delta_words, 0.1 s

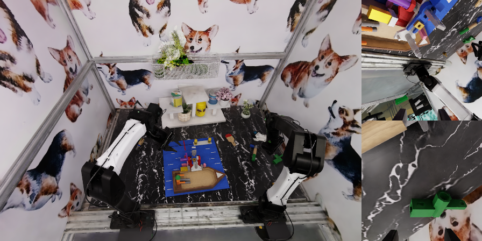R 507 784 459, 32 94 -11, 74 -17 64, 41. L -29 610 381, 68 72 -10, 58 -46 67, 31. Camera 863, -1 75 66, 100 2 0

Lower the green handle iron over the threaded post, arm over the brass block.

R right 18 down 6 away 3 tipnear 3 cw 7 tipleft 4 open 1 L right 0 close 1
